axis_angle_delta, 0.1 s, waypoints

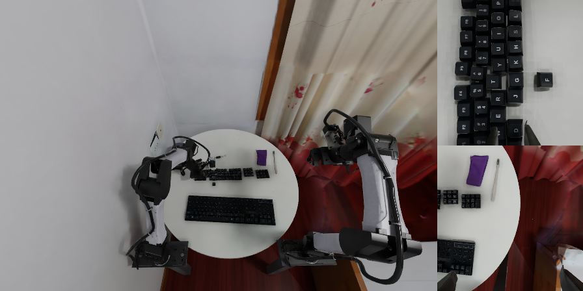R 275 -347 319, 46 2 -89, 3 -100 -1, 92. L 380 142 41, 1 -49 -87, -100 -1 -1, 22. Camera -127 53 883, 65 1 -76, -1 -100 -2

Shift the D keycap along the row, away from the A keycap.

right position: 0.0 0.0 0.0; rotation: 0.01 -0.88 0.47 0.1
left position: -0.6 0.3 -0.8; rotation: -0.46 0.70 -0.55 0.9; gripper: 2.1
